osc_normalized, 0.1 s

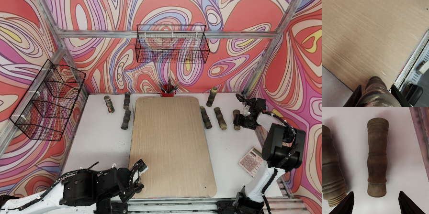R 430 -425 65, 44 -3 -90, -24 -97 -9, 67. L 79 148 196, 36 -50 -79, -80 -60 1, 41. Camera -112 61 894, 63 -2 -78, -2 -100 1

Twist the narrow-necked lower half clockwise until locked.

[0.000, 0.000, 0.000, 0.000, 0.000, 0.000, -0.46, 0.006, -0.003, 0.000, -0.001, 0.000, -0.065, 0.15]
